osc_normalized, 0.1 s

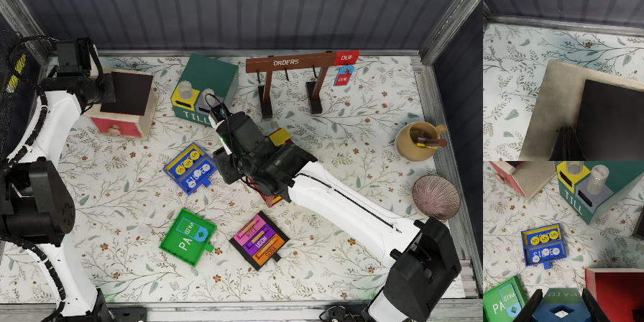R 342 21 181, 49 37 -79, 54 -84 -6, 36. L 551 344 124, 58 8 -81, 12 -99 -1, 0. Camera 1 2 928, 40 -1 -92, -1 -100 1

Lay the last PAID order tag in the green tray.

[-0.076, 0.024, -0.040, 0.023, -0.007, 0.055, 0.30, 0.000, 0.000, 0.000, 0.000, 0.000, 0.000, 1.00]
